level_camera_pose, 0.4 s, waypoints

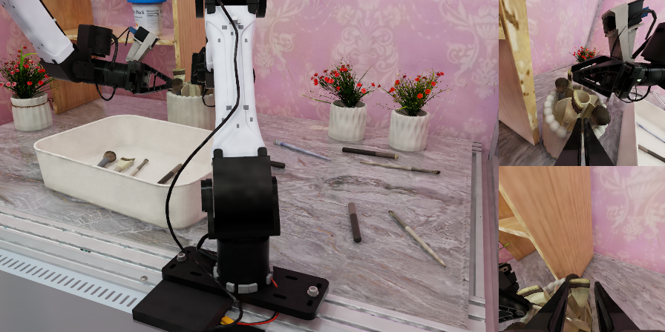R -91 220 1096, -21 17 96, 97 12 19, 36. L -182 246 1074, 99 16 2, 6 -30 -95, 4. Camera 378, 0 39 92, 100 0 0
R477555524479517596597512519036 L454562518599516502506470405004

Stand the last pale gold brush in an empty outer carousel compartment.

R477546515481531593597519514036 L454565518598519501507466406005
